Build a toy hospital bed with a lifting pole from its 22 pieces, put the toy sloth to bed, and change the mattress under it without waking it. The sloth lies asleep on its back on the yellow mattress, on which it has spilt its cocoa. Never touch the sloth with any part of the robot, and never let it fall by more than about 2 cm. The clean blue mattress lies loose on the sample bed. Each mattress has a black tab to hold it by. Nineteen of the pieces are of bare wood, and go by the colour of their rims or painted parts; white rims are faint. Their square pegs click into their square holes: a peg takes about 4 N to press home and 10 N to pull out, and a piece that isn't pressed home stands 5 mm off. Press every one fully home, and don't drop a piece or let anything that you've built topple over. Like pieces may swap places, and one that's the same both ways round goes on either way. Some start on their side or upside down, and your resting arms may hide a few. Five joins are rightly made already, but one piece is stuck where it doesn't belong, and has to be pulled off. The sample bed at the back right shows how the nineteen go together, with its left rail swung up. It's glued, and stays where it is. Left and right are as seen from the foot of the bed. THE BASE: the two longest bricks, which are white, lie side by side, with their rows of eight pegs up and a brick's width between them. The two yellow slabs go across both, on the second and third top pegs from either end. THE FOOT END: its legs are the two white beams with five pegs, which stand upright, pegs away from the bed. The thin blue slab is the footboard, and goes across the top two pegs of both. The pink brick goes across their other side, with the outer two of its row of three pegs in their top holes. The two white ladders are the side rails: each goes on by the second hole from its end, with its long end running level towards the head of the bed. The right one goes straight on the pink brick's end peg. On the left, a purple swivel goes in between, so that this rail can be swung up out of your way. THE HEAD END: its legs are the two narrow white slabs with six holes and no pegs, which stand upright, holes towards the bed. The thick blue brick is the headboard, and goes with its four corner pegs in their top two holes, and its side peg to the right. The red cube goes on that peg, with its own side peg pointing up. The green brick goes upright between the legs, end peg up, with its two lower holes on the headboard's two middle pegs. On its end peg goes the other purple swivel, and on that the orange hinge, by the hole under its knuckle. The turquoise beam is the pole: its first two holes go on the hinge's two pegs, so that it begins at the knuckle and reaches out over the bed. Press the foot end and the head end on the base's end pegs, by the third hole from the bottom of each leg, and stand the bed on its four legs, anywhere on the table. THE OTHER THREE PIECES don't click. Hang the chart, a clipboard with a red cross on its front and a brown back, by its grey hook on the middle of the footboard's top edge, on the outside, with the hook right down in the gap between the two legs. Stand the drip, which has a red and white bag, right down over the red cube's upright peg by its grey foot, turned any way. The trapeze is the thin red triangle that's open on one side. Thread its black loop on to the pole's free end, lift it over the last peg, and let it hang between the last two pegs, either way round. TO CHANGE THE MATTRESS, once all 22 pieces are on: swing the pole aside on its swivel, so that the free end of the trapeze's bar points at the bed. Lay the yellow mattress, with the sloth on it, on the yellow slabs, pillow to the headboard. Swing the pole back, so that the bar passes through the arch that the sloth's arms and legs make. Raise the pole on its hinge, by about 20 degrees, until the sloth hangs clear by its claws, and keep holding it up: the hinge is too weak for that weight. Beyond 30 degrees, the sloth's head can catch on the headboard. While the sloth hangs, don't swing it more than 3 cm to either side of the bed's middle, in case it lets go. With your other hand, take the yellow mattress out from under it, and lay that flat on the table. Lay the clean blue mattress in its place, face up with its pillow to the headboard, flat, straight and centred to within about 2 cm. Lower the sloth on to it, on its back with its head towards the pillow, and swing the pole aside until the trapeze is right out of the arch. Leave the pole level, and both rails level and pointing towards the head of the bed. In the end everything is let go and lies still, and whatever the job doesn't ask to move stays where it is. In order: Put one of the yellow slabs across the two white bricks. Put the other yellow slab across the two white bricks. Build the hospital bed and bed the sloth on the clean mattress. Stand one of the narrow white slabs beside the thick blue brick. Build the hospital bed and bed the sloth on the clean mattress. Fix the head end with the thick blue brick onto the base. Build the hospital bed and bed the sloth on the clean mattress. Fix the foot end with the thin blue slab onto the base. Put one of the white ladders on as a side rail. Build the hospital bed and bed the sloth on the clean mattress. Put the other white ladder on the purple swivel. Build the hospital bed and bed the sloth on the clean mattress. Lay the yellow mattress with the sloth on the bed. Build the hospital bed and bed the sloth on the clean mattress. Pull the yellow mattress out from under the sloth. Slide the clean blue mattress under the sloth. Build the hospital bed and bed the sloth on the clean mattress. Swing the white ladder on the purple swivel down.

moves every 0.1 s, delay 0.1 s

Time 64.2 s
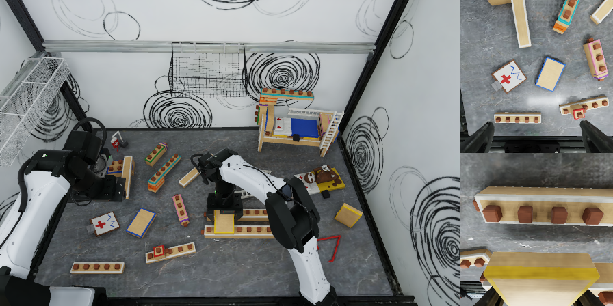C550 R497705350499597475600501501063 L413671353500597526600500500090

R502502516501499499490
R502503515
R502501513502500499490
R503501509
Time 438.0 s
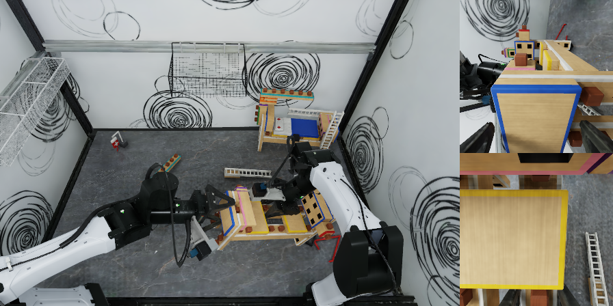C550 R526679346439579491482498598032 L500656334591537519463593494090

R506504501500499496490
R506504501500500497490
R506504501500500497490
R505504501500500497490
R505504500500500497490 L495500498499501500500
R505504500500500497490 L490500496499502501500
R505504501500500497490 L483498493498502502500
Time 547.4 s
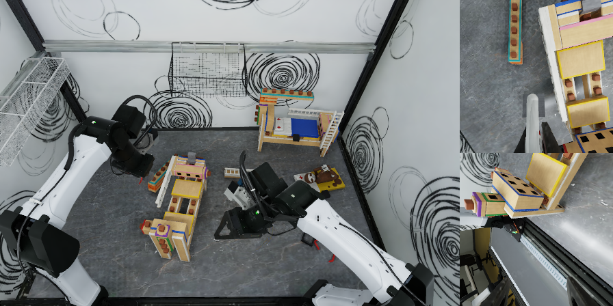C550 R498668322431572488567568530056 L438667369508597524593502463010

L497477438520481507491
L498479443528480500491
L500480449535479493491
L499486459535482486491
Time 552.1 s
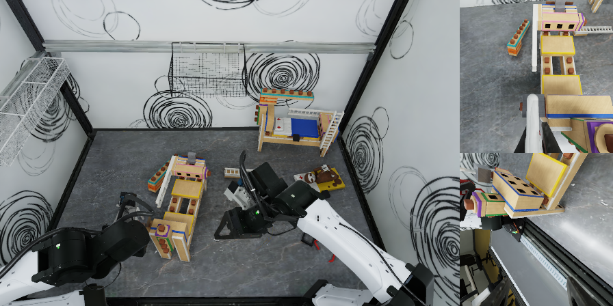C550 R498668322431572488566568530056 L442669330511569572599499485010

L501505499499501500491
L501506499
L501506499
L501506499
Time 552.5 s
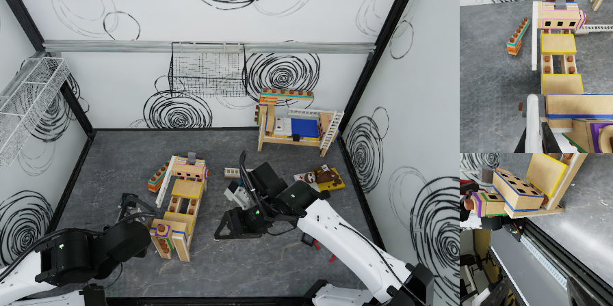C550 R498668322431572488566568530056 L442670330511569572599499485010

L501507499
L500508498
L500509499
L501510500
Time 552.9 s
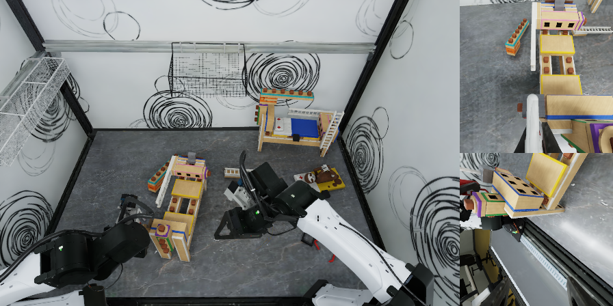C550 R498668322431572488566568530056 L442670330513568573599497485010

L500509499
L500508499
L500508499
L500507499
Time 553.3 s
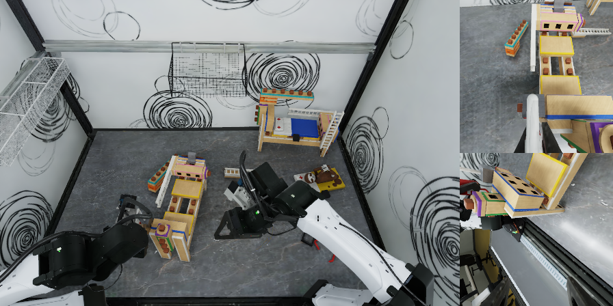C550 R498668322431572488566568530056 L442670331513567573599496485010

L500507499
L500507498
L500507498
L500508499
L500507499
L500507498
L500507498
L500507498
L500507498
L500508498
L500507498
L500507498
L500507498
L500507498
L500507498
L500507498
L500504499499500501491
L500500500500500500491
L502497501501500498491
L503493502503500497491
L502495501502500498491
L502496500501500498491
L500497500501500499491
L498497500501500500491
L499496501502499500491
L500494502503499499491
L500497501501499500491
L500501501500500501491
L501502500
L501505500498500502491
L501508499497501503491
L501508499497501503491
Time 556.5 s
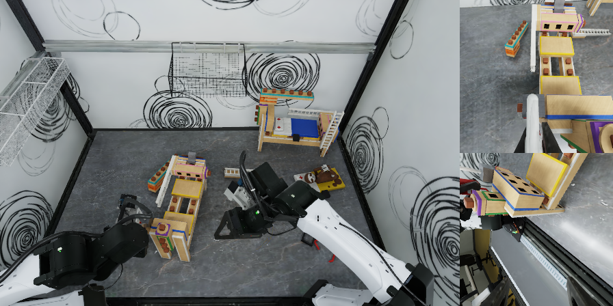C550 R498668322431572488566568530056 L442671331513567573599497485010

L500507499497501503491
hold
hold
hold
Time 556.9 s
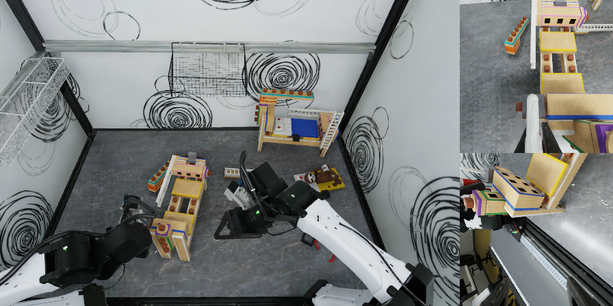C550 R498668322431572488566568530056 L443673331512568572599499485010

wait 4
L501495500501500499491
L502491501502499497491
L502489502503499497491
L502487503503499496491
L502488503503499496533
L502488503503499496533
L502488503503499496525
L503488502503499496500
L503488502503499496500
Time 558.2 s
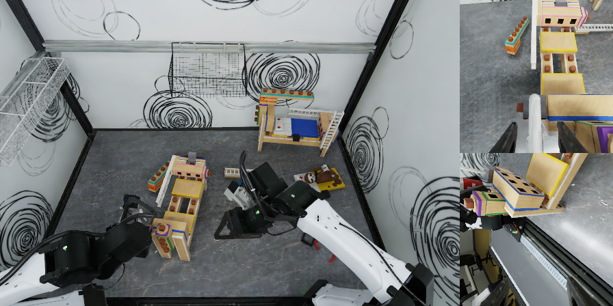C550 R498668322431572488566568530056 L443673331512568572599499485042

L503488502503499496500
L503487502504500496500
L502487502504500496500
L502488502503499497500
L502489503503499497500
L502489503503499497500
L502489502503499497500
L502489502503499497500
L502489502503499497500
L501489502503499497500
L501490502503499497500
L501490502503499497500
L501490502503499497500
L501490502503499497500
L501490502503499497500
L501491502503499497500
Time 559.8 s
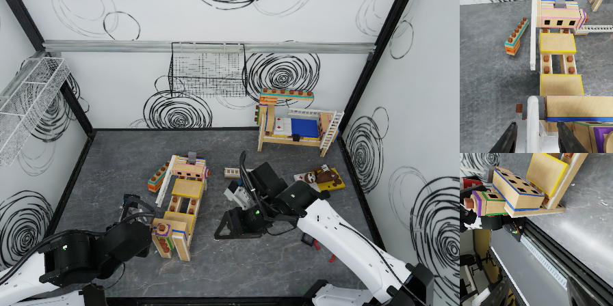C550 R498668322431572488566568530056 L443672331512568572599498485042

L501493502502499498500
L501496501
L501497501
L500497501
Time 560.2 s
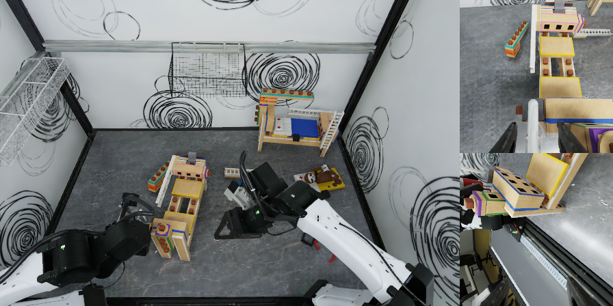C550 R498668322431572488566568530056 L443670332512567573599497486042

L500498501
L500498500
L501498500
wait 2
L500498501
L497495497500499500500
L493492494500497501500
L491486489499497502500
L488484487499497504500
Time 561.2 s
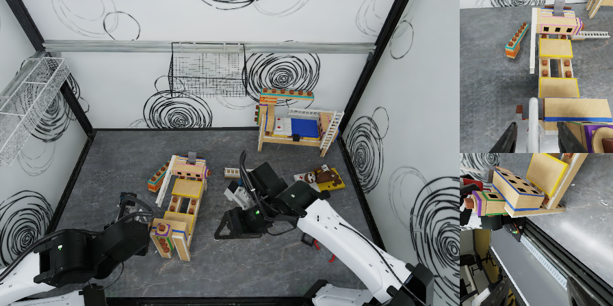C550 R498668322431572488566568530056 L443668331513566574599496486042

L489479484498499505500
L490477483498502506500
L499474492494506509500
L507473502490509513500
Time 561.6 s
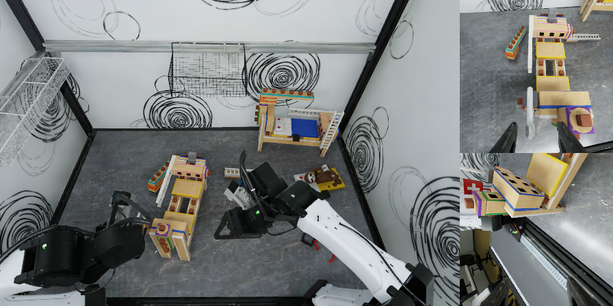C550 R498668322431572488566568530056 L443659326515567573599495484042

L516480523485511515510
L523490536481516516510
L519500549481518514506
L518501555482521509500
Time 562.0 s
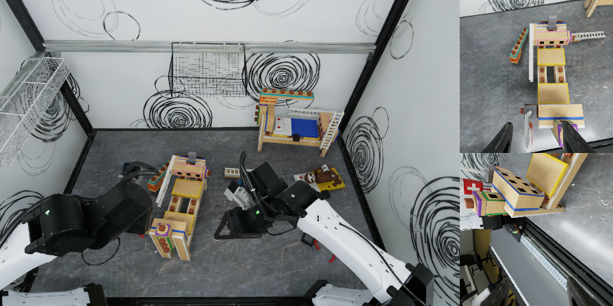C550 R498668322431572488566568530056 L447649337508576565599504483051

L510502560486521503500
L505500563491520499500
L499506564495519497500
L496509566498519496500
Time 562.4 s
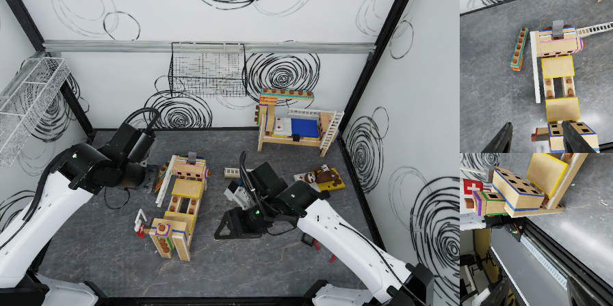C550 R498668322431572488566568530056 L446650359508585552597507475052

L490514567501517495500
L486516568503516495500
L484522565506514495500
L483527563508512495500
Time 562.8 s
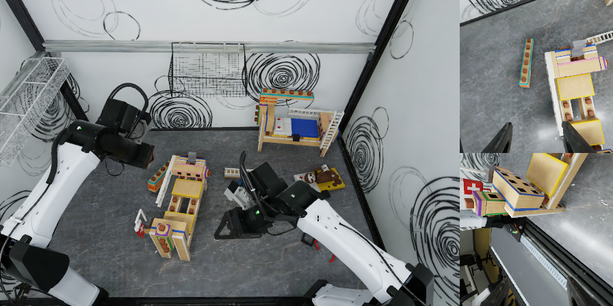C550 R498668322431572488566568530056 L437656380513586549595504468052

L487539553509510495500
L489553545508508496500
L497566529505506496500
L502570519504505496500
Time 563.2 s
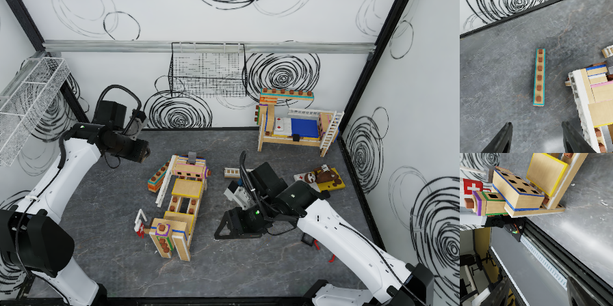C550 R498668322431572488566568530056 L429670394516584552594504465052

L505569506503504497500
L505566499502504497500
L504557495502503497500
L504550493502503497500
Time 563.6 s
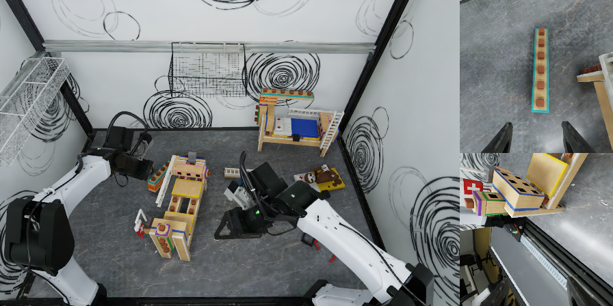C550 R498668322431572488566568530056 L429694392516586548593503464052

L505539498502503497500
L506532502501503497500
L506520505501503497500
L506514503501503497500
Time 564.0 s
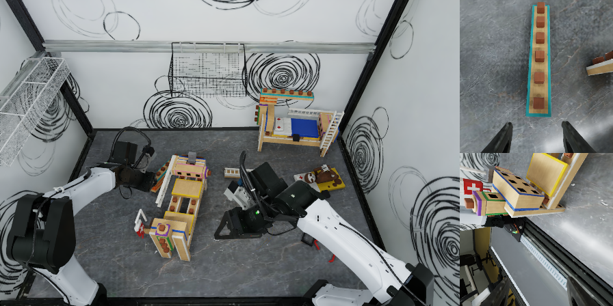C550 R498668322431572488566568530056 L428705390516586548593503464052

L505509499500503497500
L505509497499503497500
L505510496498503497500
L505510495498503497500
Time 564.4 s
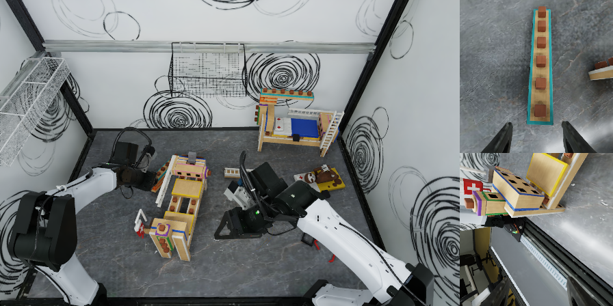C550 R498668322431572488566568530056 L429706392516585550593503464052

L505510495498503497500
L505510495498503497500
L505510495498503497500
L505510495498503497500
L504509496498503498500
L503506497
L501503499
